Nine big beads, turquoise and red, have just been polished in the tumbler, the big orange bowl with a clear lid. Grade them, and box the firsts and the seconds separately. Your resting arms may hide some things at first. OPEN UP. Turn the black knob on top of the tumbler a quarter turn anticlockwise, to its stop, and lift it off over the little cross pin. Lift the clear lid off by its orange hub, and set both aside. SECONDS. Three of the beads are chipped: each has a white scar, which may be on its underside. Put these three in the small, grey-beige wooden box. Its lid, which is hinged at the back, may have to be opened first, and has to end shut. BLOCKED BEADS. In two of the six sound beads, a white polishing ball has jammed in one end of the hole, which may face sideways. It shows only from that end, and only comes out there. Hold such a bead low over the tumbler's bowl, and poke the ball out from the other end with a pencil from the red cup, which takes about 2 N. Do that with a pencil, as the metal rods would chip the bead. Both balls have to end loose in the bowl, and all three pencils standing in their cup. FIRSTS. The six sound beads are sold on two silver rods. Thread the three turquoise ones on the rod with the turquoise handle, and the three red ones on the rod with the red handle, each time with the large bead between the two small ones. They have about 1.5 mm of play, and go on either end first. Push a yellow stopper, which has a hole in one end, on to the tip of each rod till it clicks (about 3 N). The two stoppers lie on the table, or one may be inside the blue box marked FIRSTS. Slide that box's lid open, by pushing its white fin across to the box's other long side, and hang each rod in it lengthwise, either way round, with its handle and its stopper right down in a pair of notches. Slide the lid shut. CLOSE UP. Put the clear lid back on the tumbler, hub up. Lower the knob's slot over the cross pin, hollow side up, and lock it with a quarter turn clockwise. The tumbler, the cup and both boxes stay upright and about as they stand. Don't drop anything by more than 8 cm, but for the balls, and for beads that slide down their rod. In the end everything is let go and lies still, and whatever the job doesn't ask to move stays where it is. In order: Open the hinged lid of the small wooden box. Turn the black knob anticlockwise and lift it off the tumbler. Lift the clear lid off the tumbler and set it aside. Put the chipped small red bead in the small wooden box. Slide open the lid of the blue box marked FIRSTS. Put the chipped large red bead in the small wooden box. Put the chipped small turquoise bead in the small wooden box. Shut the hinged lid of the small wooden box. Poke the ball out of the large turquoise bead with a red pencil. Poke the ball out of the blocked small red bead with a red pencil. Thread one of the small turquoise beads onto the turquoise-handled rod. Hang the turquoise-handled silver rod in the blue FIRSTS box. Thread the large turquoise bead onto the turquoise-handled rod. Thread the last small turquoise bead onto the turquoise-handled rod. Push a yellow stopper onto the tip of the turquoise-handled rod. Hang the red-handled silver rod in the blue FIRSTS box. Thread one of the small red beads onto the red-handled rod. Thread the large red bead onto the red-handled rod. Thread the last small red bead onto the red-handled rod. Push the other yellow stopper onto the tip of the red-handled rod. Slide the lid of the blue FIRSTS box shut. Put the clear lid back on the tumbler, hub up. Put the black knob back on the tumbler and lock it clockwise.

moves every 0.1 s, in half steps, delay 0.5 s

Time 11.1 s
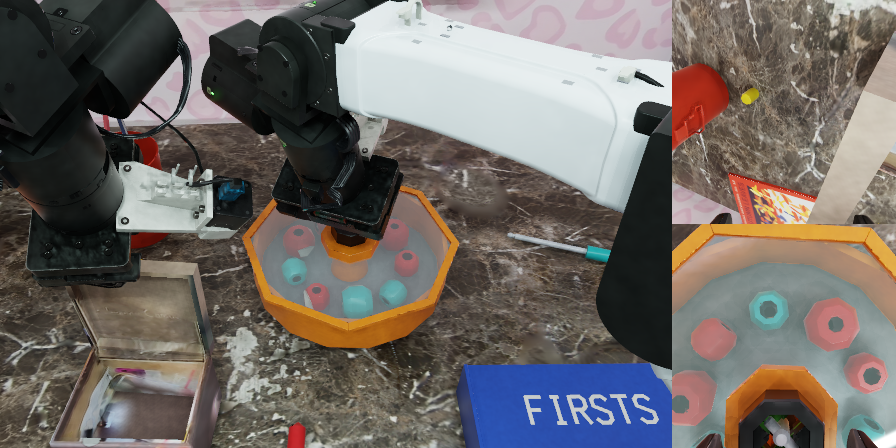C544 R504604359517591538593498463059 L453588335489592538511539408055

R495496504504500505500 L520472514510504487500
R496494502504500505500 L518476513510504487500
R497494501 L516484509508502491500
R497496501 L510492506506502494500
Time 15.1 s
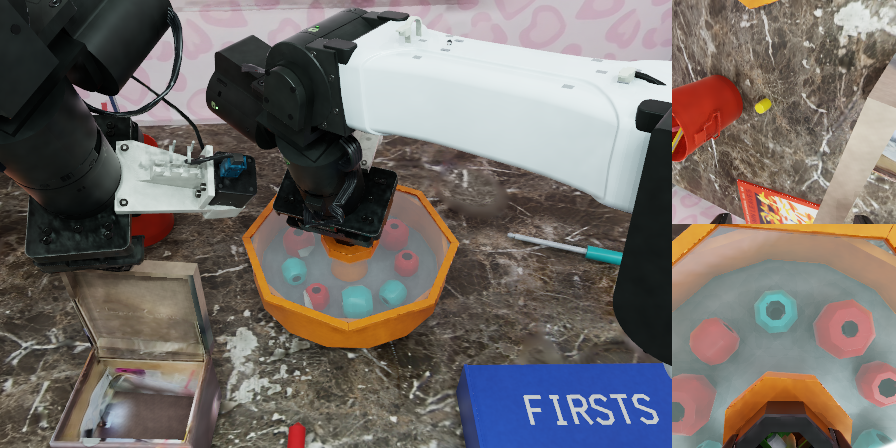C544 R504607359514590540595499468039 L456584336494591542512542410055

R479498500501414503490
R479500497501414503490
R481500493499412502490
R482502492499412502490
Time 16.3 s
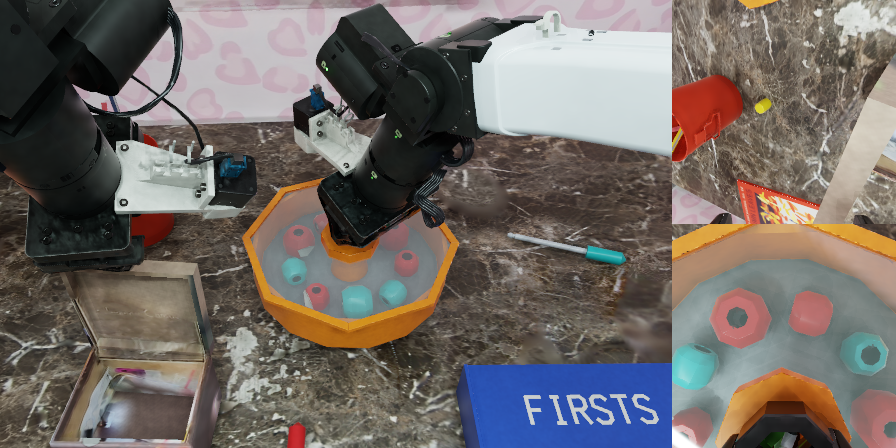C544 R504607359472591530572499569039 L456584336494591542512542410055

R495502501495484501490
R496498500493492500490
R496492500492496502490
R496490500494496503490
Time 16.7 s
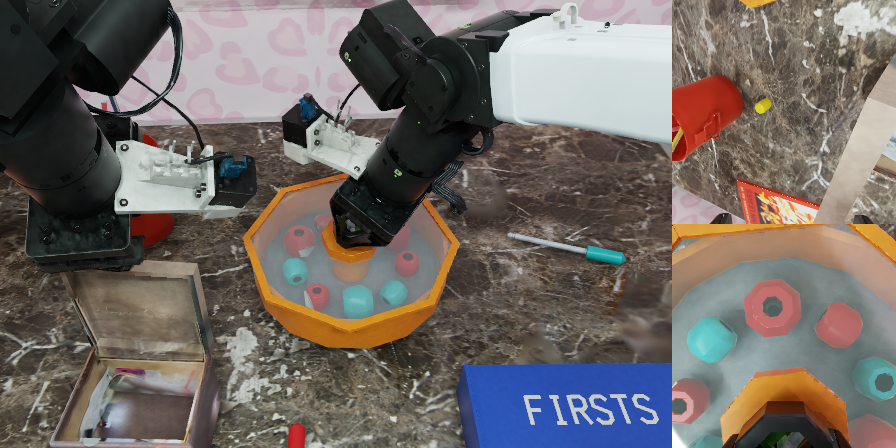C544 R505607359464591522549498587039 L456584336494591542512542410055

R496484500494496503490
R494484499494496503490
R494484499494498503490
R493486500495498504490
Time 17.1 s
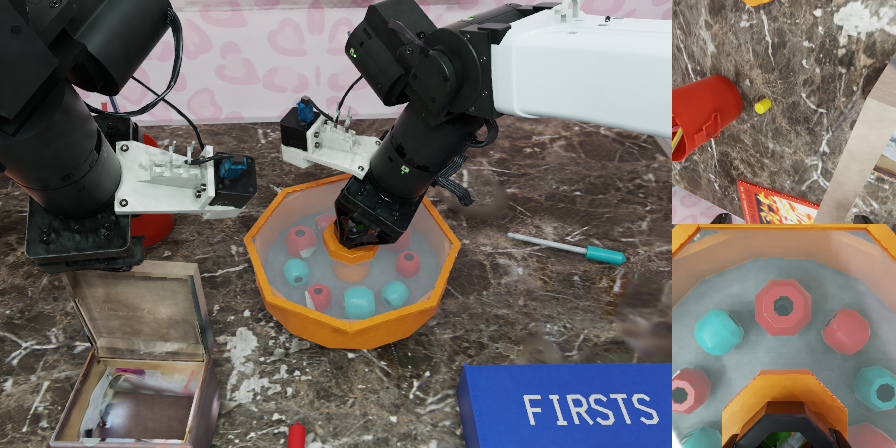C544 R505607359464591519542498591039 L456584336494591542512542410055

R491486504497498505490
R487482506499498506490
R486484508500498507490
R486490508499498506490
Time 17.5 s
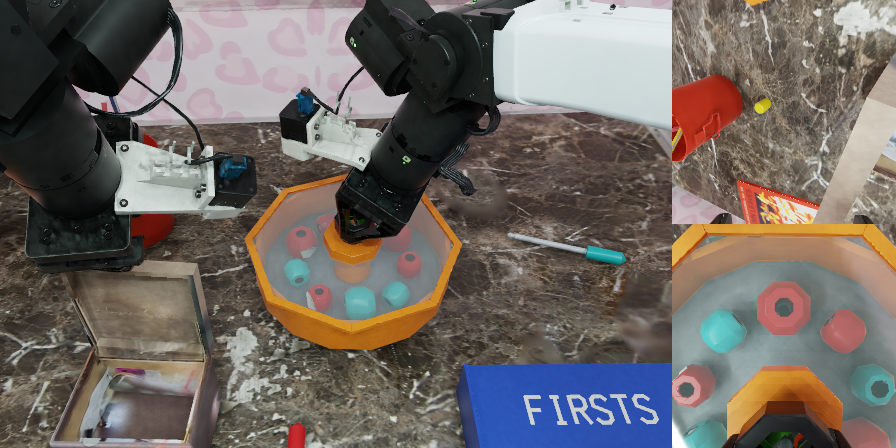C544 R505604359464592518541498591039 L456584336494591542512542410055

R487494506499498506490
R487494506499498506490
R487494506499498506490
R487494506499498506490
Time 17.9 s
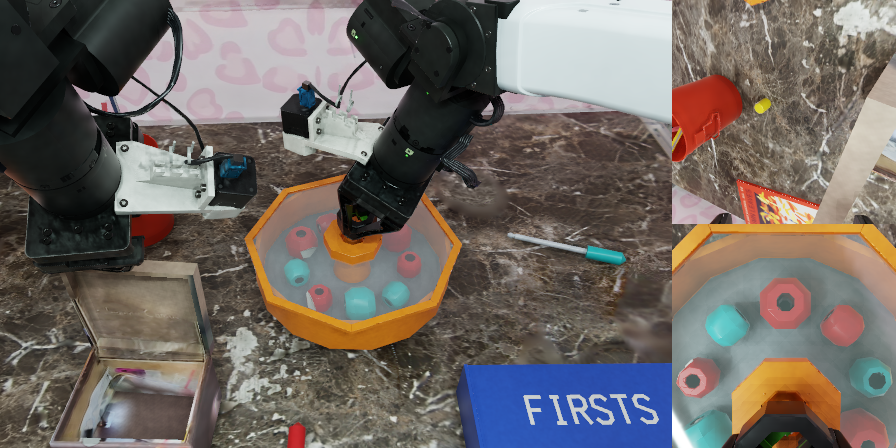C544 R506603358465592517542499591039 L456584336494591542512542410055

R487498506499498506490
R489504503497498505490
R493510500
R493510500
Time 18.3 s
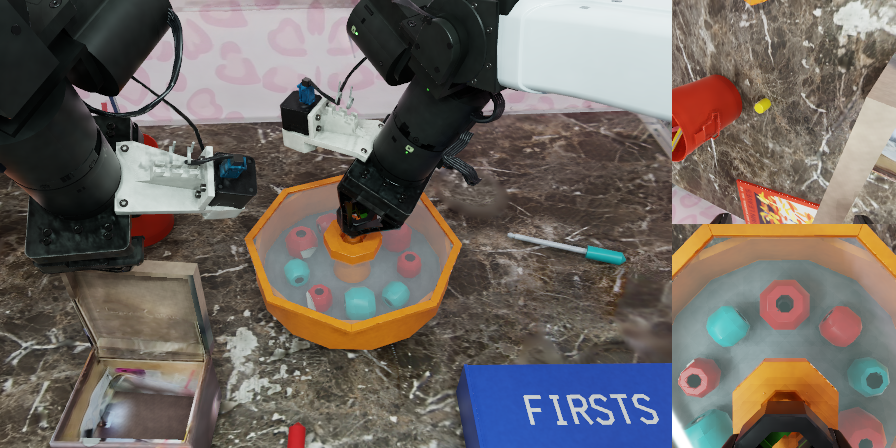C544 R506602358464592517542499591039 L456584335494591541512542410055

R495510501
R496506502
hold
hold
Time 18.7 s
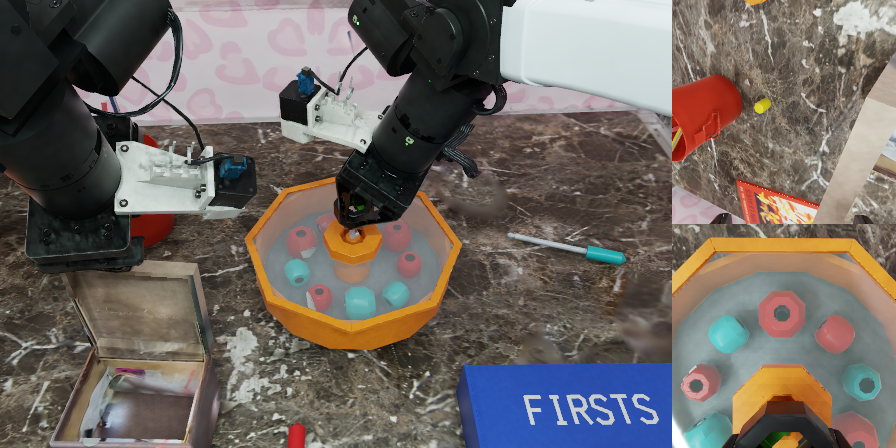C544 R505600359462591518541499591039 L456584335494591541512542410055

hold
hold
hold
R504488498
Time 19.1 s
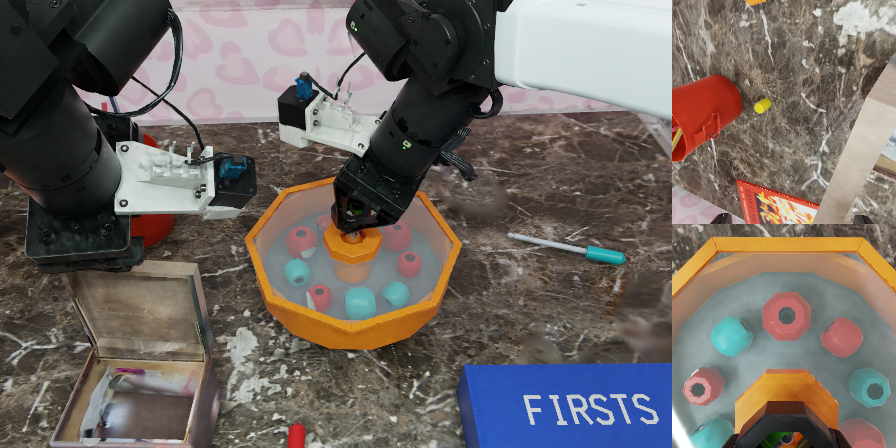C544 R504602359462591516541501591039 L456584335494591541512542410055

R508476498499500497490
R527472505500504500490
R547478511500510500490
R574490513498516499490
R589490510499518497490
R590484504500516500490
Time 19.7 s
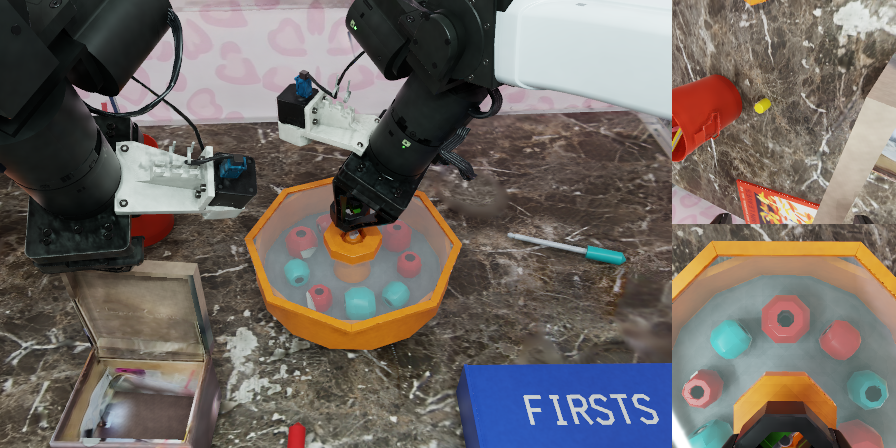C544 R504601359461591517541500591039 L456584335494591541512542410055

R589482506504516500490
R588490508505514503490
R587498509505514503490
R561498506505508503490
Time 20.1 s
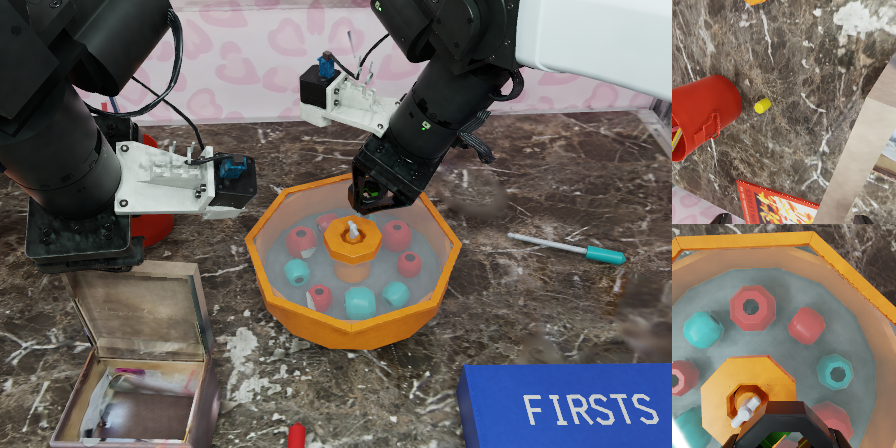C544 R510599364462591519546501589039 L456584335494591541512542410055

R556504507506508501490
R559510509506510501490
R563514507506510501490
R565526512508514502490
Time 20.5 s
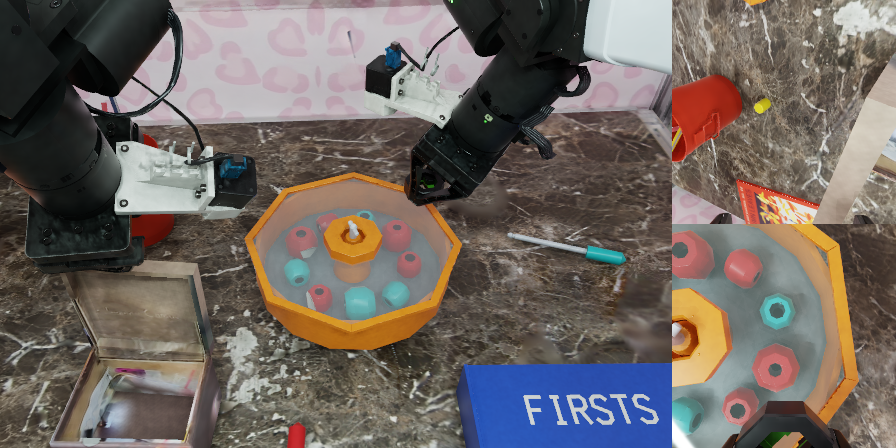C544 R525599367465591523556501583039 L456584335494591541512542410055

R558532516510514503490
R539550509508510502490
R525560505508508502490
R514554504508506502490
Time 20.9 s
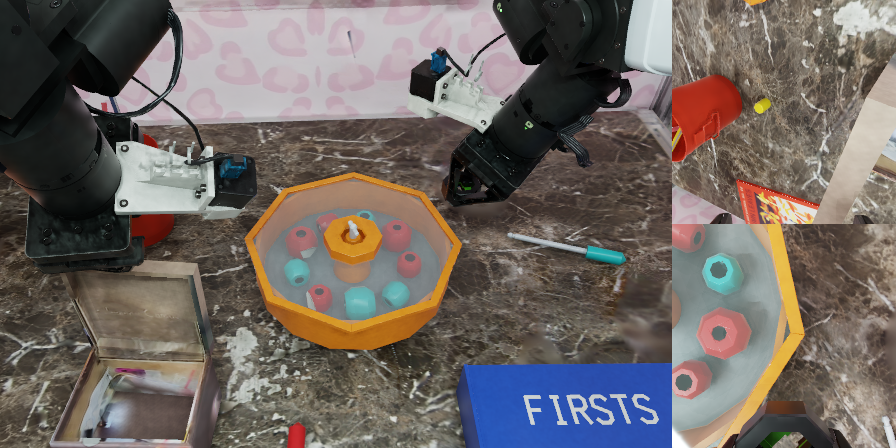C544 R537604370467591526562500578039 L456584335494591541512542410055

R508560498504504500490
R506558497502504501490
R507564492498504499490
R505552491496504500490
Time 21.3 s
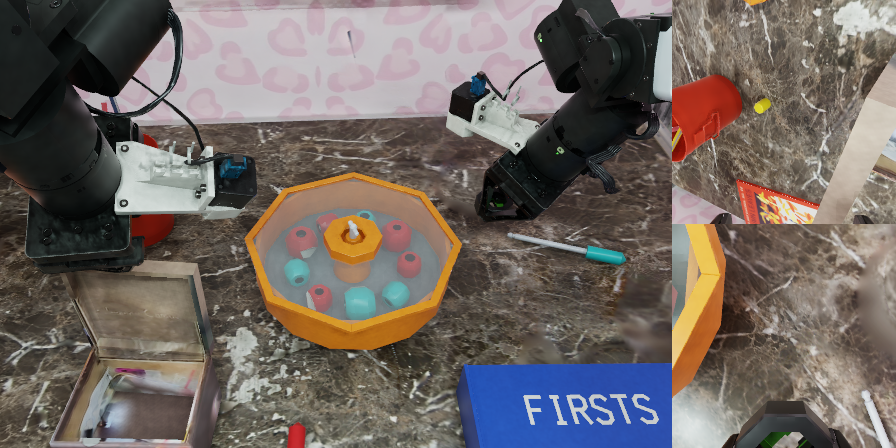C544 R545611372469590529567500574039 L456584335494591541512542410055

R505546491
R505540491
R506542490
R505544487494504499490
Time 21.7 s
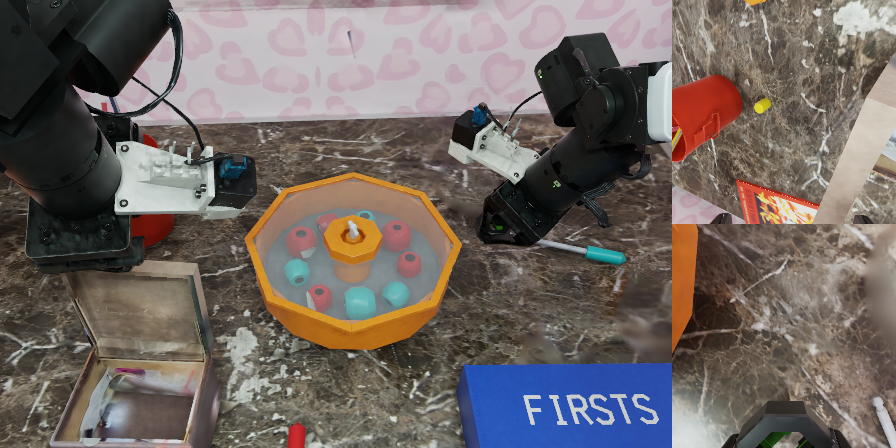C544 R546620371468590531568499573039 L456584335494591541512542410055

R505538487494504499490
R505528487494504499490
R505528487494504499490
R505530487494504499490
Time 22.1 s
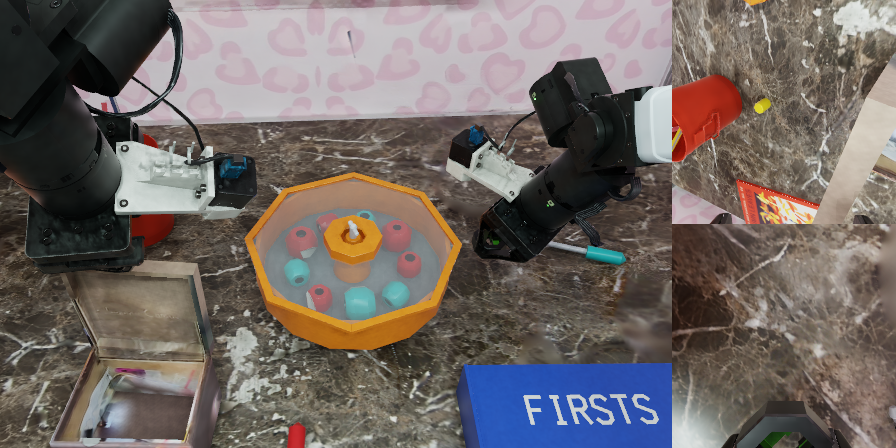C544 R546626371469590531568499573039 L456584335494591541512542410055

R506536485494504499490
R506534482494504499490
R506528482494504499490
R506520485496504500490
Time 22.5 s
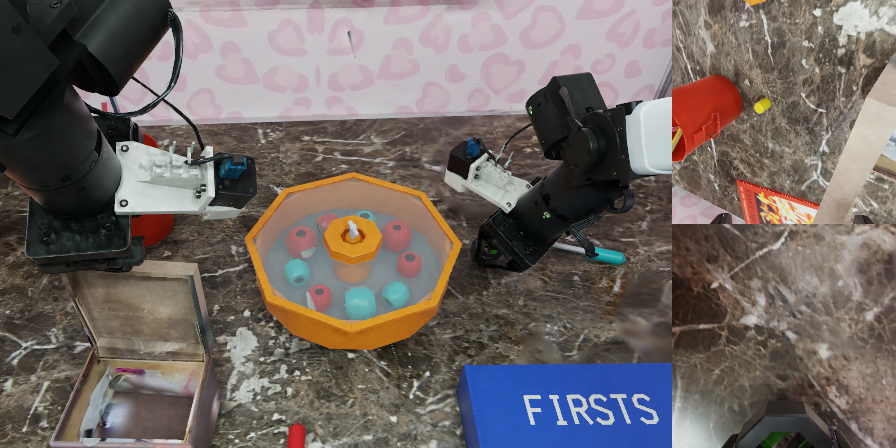C544 R546629371469590531568499573039 L456584335494591541512542410055

R506518485496504500490
R505518484494504499490
R506516482494504499490
R505512487494502499490
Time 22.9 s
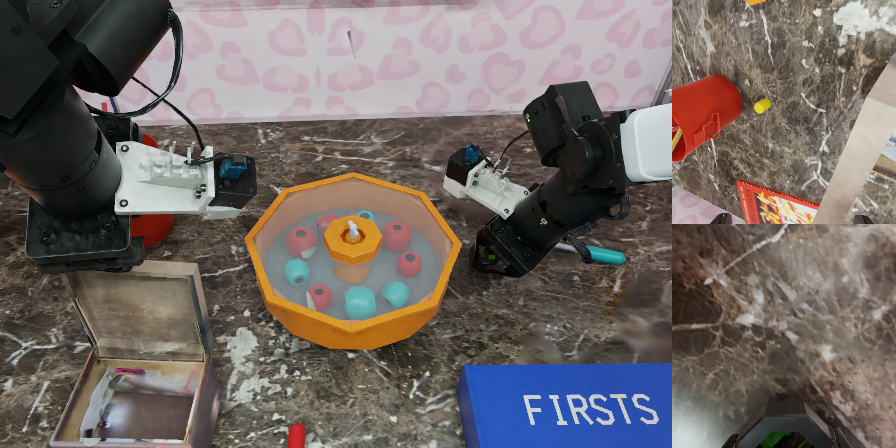C544 R546631371469590530568499573039 L456584335494591541512542410055

R504510489
R503504495
R503504495
R502502497
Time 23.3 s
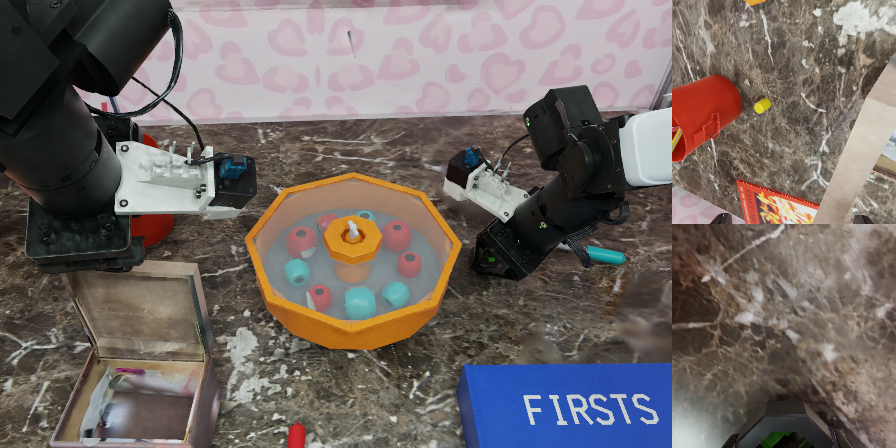C544 R547632371469590531569499573039 L456584335494591541512542410055

hold
hold
hold
hold
